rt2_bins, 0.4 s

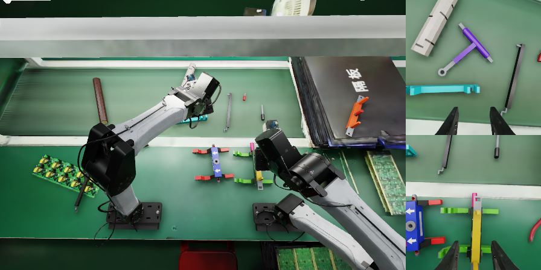R 188 -191 167, 48 1 -88, 3 -100 1, 40. L 390 27 128, 49 -7 -87, 16 -97 17, 38. Camera 3 5 773, 38 2 -92, 1 -100 -2

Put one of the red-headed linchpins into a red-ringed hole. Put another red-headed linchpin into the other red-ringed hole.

0 138 100 145 131 126 121 148 143 96 115 136 113 113 150
